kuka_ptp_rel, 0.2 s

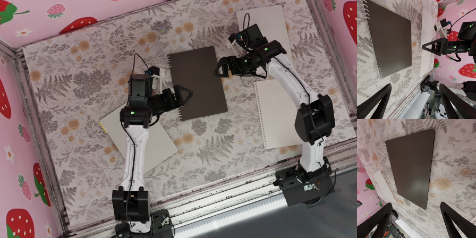R joints 10 121 100 -58 -32 20, 425 -145 93, 6 55 -83, -11 -83 -55, 94. L joints -19 108 93 -47 45 -29, 377 47 188, 7 -78 -63, -7 -63 77, 95. Camera 178 118 1422, 11 -4 -99, -31 -95 0

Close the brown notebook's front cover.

END
